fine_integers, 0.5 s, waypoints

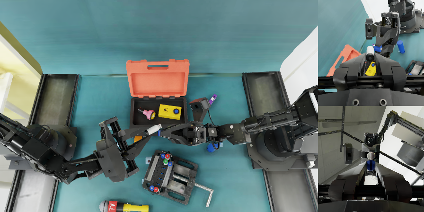R -32 -8 324, -10 89 45, 29 46 -84, 15. L -37 35 347, 53 -80 -30, -81 -37 -45, 17. Camera -202 -7 873, 42 1 -91, 0 -100 -2
-3236,-778,32386,-10771,-2502,-2080,1470,-3710,3540,34708,17159,-15682,16556,1658

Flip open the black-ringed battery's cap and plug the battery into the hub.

-3868,-765,32786,-10330,-512,-3209,892,-5001,2711,34261,18939,-12717,21370,0
